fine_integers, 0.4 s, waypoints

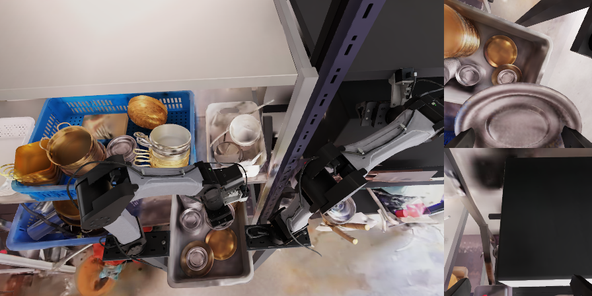R 270 -505 773, 84 -1 -54, -1 -100 1, 92. L 76 -42 491, -13 -15 -98, -93 -31 17, 81. Camera -175 -36 1307, 53 -3 -85, -7 -100 0
27045,-50459,77328,27434,-90,15072,9200,7639,-4246,49057,23952,-17048,-223,8138

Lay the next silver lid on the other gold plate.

27047,-50435,77347,27434,-86,15085,9200,7573,-5244,42057,23307,-18283,-971,9200
